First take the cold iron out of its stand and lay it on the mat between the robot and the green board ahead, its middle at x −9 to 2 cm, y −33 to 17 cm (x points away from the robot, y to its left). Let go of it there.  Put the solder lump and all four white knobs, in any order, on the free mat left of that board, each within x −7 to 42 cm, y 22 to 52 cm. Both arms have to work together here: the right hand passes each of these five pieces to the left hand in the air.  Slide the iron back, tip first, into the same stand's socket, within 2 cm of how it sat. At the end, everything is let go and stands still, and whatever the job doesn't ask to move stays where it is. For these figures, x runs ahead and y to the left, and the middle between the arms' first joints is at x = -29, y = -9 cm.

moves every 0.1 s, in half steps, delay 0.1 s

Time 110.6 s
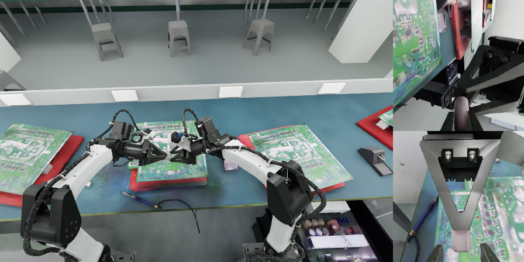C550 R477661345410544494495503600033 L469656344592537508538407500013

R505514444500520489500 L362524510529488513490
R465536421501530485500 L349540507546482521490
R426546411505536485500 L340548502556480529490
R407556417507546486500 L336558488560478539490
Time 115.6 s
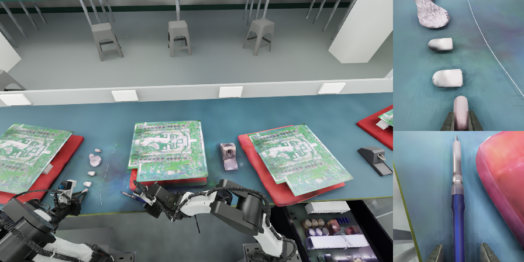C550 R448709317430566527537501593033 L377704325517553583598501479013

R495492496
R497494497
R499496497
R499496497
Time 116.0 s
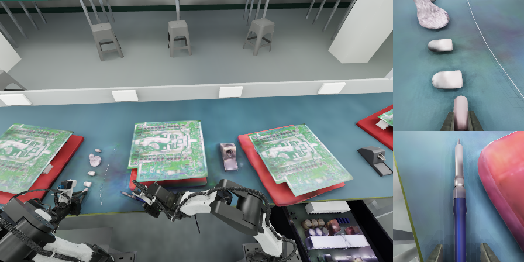C550 R447708317429566526536502593033 L377704325517553583598501479013

R498496499
R498496499
R498496499
hold
hold
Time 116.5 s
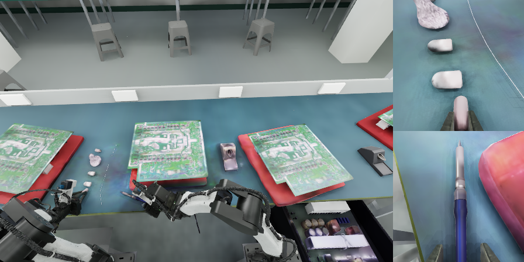C550 R447708317429565526536502593033 L377704325517553583598501479013

hold
R501498498498500499466 L501500498500502500524
R501498498498500499466 L501500498500500500524
R501498498501500498487 L500500500500500500519
R502500501501502498489
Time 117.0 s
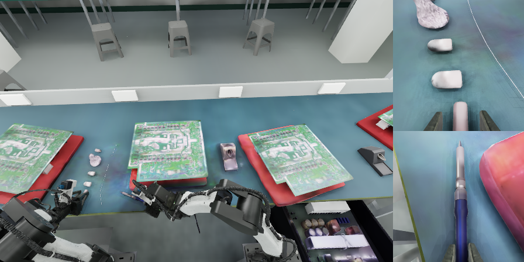C550 R447708317429565526536502593012 L377704325517553583598501479035

R502498501501502498489
R502498501500502500489
R503490499 L499490496
R503480497 L498480493
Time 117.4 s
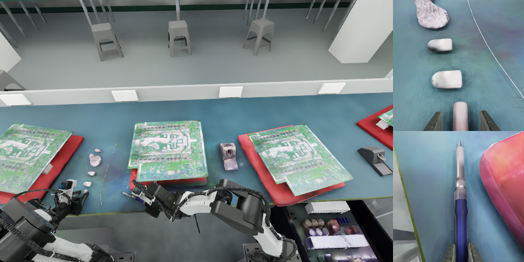C550 R447708317429566526536502593012 L377704325517553583598501479035

R510456491 L498454487498500499500
R516430486 L495426483496500501500
R537396486 L484394492486496503500
R550370486 L479378499478490503500
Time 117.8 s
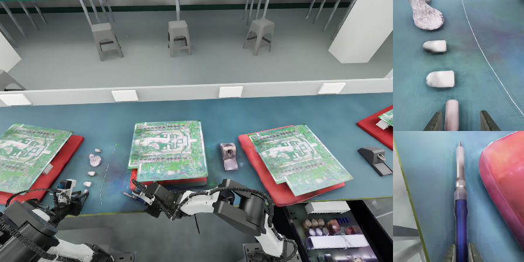C550 R449703316431567525536502593012 L378697324518555582598499479035

R580360491 L490374503462484499500
R608376495498504499490 L508380503451478493500
R633410514490512492490 L527384491446472491500
R646434538484522490490 L533388474445466493500
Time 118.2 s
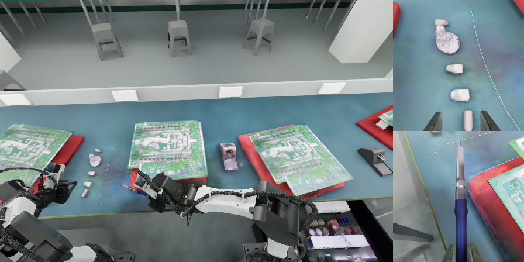C550 R460677316427562528538503592012 L375676329511567573599502484035

R657466561474534490490 L536400453451462495500
R662488569465542491490 L535406445456462499500
R665502568457550495490 L528430446467468498500
R667506561454556498490 L521446452474474501500
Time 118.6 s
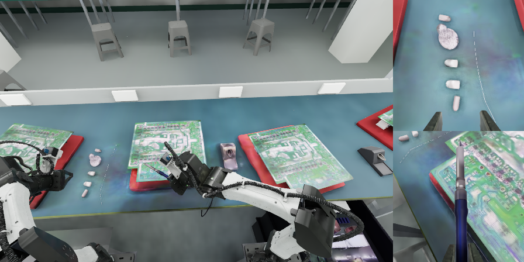C550 R484669331436567537558511581012 L380662326502580559600500496035

R670510542452560504490 L512466462483480500500
R674512531450562509490 L506474472490486503500
R676522513448566513490 L502474482497490503500
R677530500449568518490 L500470489500494506500
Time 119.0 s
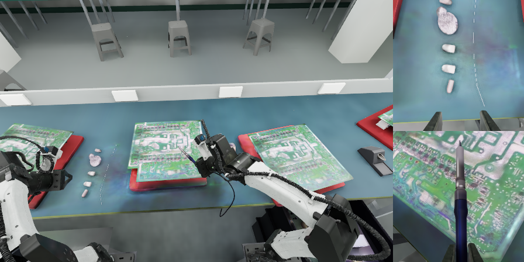C550 R513667342448573544581527551012 L382661322501585552600498502035

R671544479448572521490 L498468493504496508500
R665552468448574526490 L498466495504496508500
R636556466451566525490 L497470497506498506500
R607558469453558523490 L499480497
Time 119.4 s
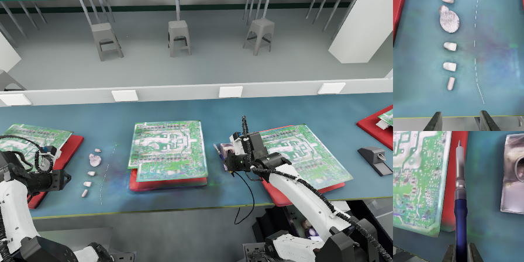C550 R542672342460578548590542507012 L382658322498585553600500504035

R560554481461538520490 L501494498
R529552491465524515490
R503548497471510511490
R496540499476504506490
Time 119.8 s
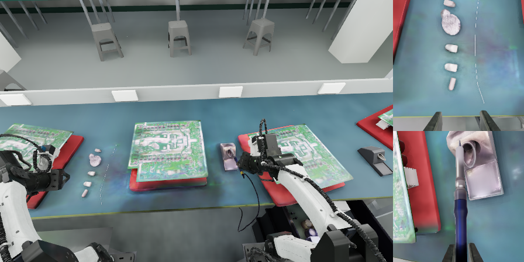C550 R550679342463583542587547484012 L382657321498585553600500504035

R496516499487502506490
R496500499495502507490
R497496497496502505490
R497500497496502505490
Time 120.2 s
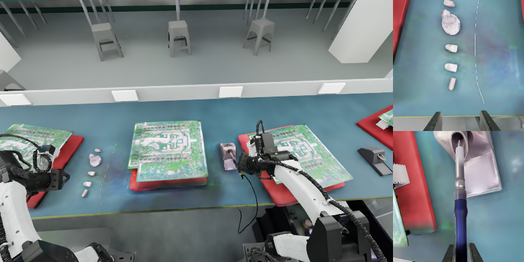C550 R550681342463584539587547482012 L382657321498585553600500504035

R497500497496502505490
R497500497496502505490
R497500497
R499500496
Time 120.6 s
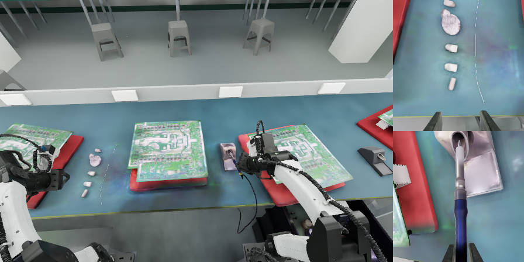C550 R549681342462584538586548481012 L382657321498585553600500504035

hold
hold
hold
hold
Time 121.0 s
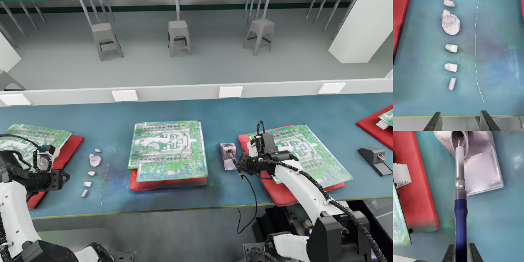C550 R549681341461584538585548481012 L382657321498585553600500504035

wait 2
R501502504
R501504509498498499490
R502508513
R501510515496500499490
R500510511
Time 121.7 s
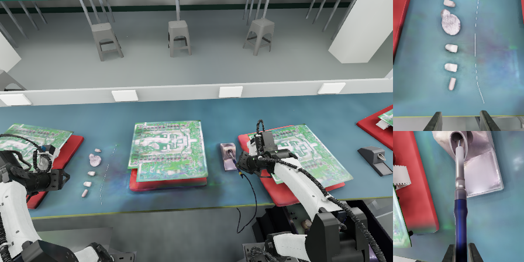C550 R550682343461585536585548479012 L382657321498585553600500504035

R501508515498498499490
R501508515496498499490
R501508515
R500510513
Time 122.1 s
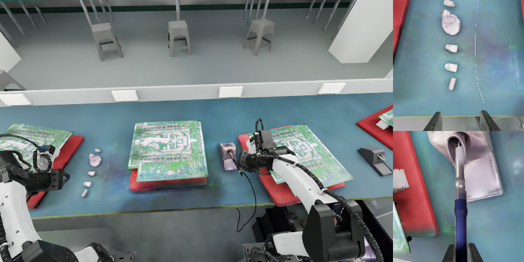C550 R550683345461585535585548478012 L382657321498585553600500504035

R500510513
R500510513499498497490
R498508516
R498508518499498497490
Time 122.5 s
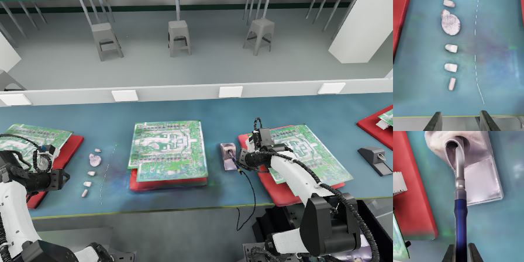C550 R550684347462586533585547477012 L382657321498584553600500504035

R498506516
R500510517
R499512515
R499512515
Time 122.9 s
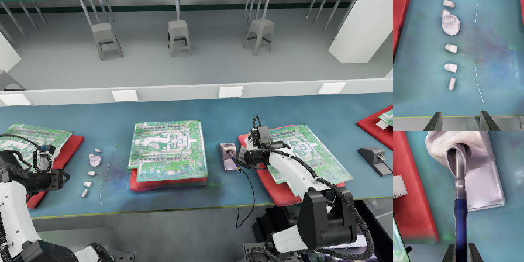C550 R549685349462587532585547476012 L382657321498584554600500504035

R500510517
R500512519
R499512521506498500490
R501514522507498498490
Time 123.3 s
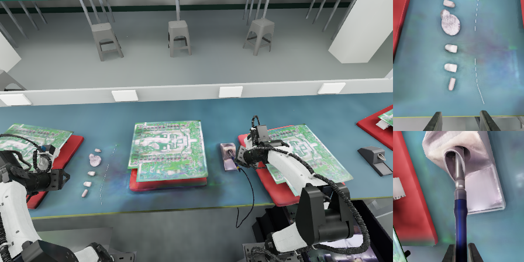C550 R549686351462587532585546476012 L382657321498584554600500504035

R500514523509498499490
R498514523509496499490
R499516525509496499490
R499516525511496500490
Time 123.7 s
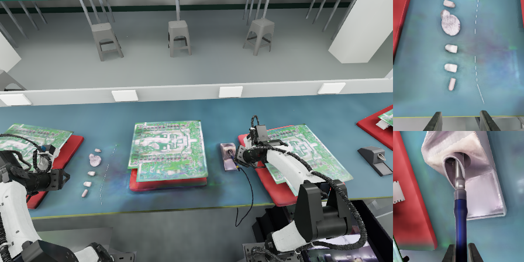C550 R549687352462587533585547476012 L382657322498584554600500504035

R499516525511496500490
R498516523511496500490
R497516520511496500490
R499516515509496499490
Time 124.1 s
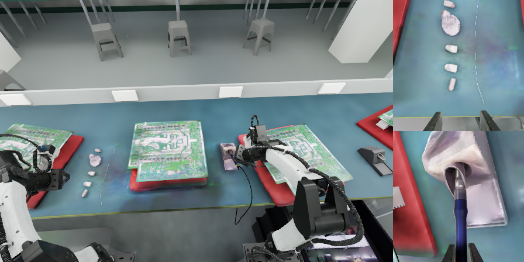C550 R549688355462586535585547477012 L382657322498584554600500504035

R498514510507496498490
R500516506505496498490
R499516504
R499516504
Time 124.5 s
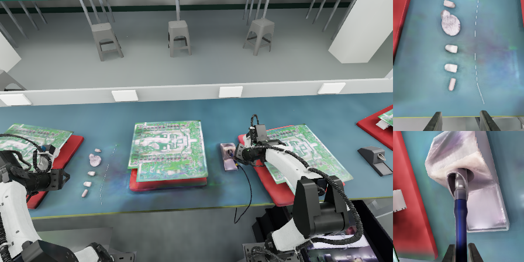C550 R549688356461585536585548478012 L382657322498584554600500504035

R499516502
R499514502
R499512502
R500508500
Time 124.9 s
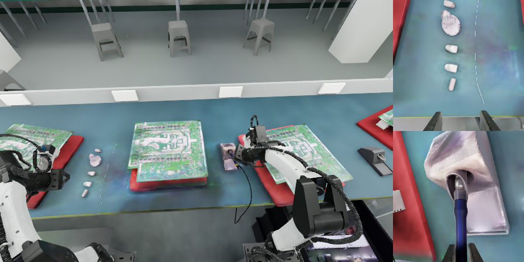C550 R549689357461584537585548480012 L382657322498584554600500504035

R501504498
R501504496
R501502496
hold
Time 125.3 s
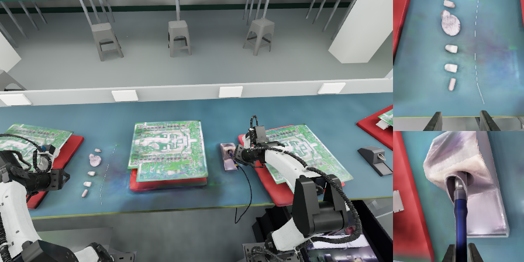C550 R549690357461584537586548481012 L382657322498584554600500504035

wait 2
R501500498498502499529
R501500498498502499529
R501500498498502499522
hold
